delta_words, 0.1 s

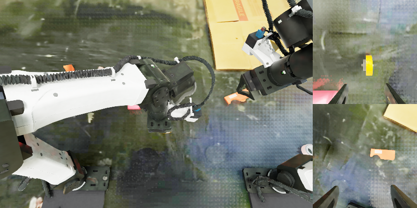R 264 397 260, -12 95 30, 91 -1 41, 78. L 19 515 193, 15 99 -1, -2 0 -100, 55. Camera 595, 0 89 45, 100 0 0

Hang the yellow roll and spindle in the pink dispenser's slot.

R right 0 open 1 L right 7 down 14 ccw 1 tipright 1 open 1
